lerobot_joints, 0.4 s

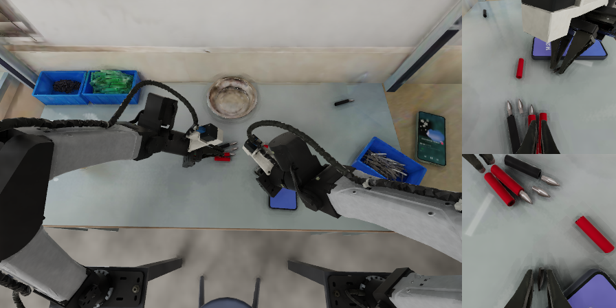R joints 38 99 41 2 -6 -8, 287 -65 14, 38 42 -83, 74 -67 0, 17. L joints -20 114 56 -1 54 56, 325 46 46, 0 -86 -50, -100 2 -3, 7. Camera 96 2 602, 37 2 -93, 2 -100 -2
{"right_j1.pos": 38.2, "right_j2.pos": 99.1, "right_j3.pos": 41.0, "right_j4.pos": 1.9, "right_j5.pos": -5.6, "right_j6.pos": -8.2, "right_grip.pos": 18, "left_j1.pos": -20.1, "left_j2.pos": 114.1, "left_j3.pos": 56.1, "left_j4.pos": -1.5, "left_j5.pos": 54.3, "left_j6.pos": 55.9, "left_grip.pos": 8}

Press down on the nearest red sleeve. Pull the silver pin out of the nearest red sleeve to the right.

{"right_j1.pos": 38.2, "right_j2.pos": 99.1, "right_j3.pos": 41.0, "right_j4.pos": 1.9, "right_j5.pos": -5.6, "right_j6.pos": -8.2, "right_grip.pos": 18, "left_j1.pos": -19.5, "left_j2.pos": 116.3, "left_j3.pos": 55.9, "left_j4.pos": -2.0, "left_j5.pos": 54.9, "left_j6.pos": 56.5, "left_grip.pos": 7}
